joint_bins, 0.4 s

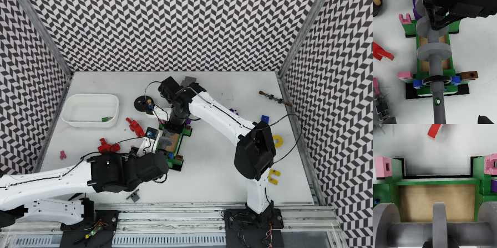R joints 42 113 105 -66 -9 -31, 308 9 148, 8 30 -95, 96 -27 0, 10. L joints -76 70 63 -54 -37 -46, 169 58 206, 66 -24 -71, -34 -94 -1, 66. Camera -119 -39 880, 52 -1 -85, -1 -100 1

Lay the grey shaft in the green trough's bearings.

128 128 119 137 128 128 0 128 128 128 128 128 128 160
